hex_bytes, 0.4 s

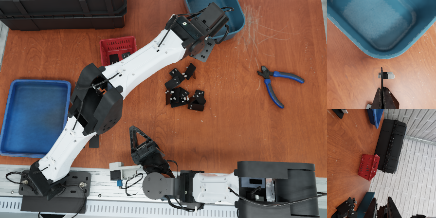R -64 739 137, -51 18 84, -25 -97 6, 16. L 115 770 410, 19 89 42, 88 4 -47, 2. Camera 855, 2 96 26, 100 -2 0

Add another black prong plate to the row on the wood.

80080080080080080098376079E5FA6D58A1720FFF
